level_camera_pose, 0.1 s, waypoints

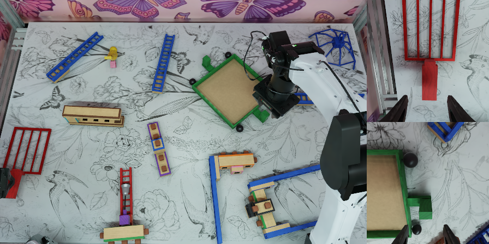R 232 794 386, 1 100 0, 64 -1 -76, 44. L -454 780 182, 0 96 26, 100 1 -5, 54. Camera 866, 0 92 40, 100 0 0
R558699346501600500564499424044 L386695296500596526600501495054

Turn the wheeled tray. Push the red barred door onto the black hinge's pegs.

R558699346501600500564499423044 L387696295502597526600499495055
